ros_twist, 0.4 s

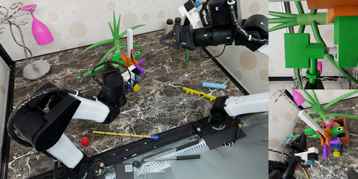R 206 -124 348, 64 62 -45, 36 -76 -54, 95. L 310 87 211, 100 -3 2, 2 4 -100, 9. Camera -237 166 730, 59 -21 -78, -34 -94 0

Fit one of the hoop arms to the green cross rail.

right_twist: {linear: {x: 0.000, y: 0.000, z: 0.000}, angular: {x: 0.00, y: 0.00, z: 0.00}}
right_gripper: {position: 0.095}
left_twist: {linear: {x: 0.001, y: 0.001, z: -0.025}, angular: {x: 0.00, y: 0.00, z: 0.00}}
left_gripper: {position: 0.000}
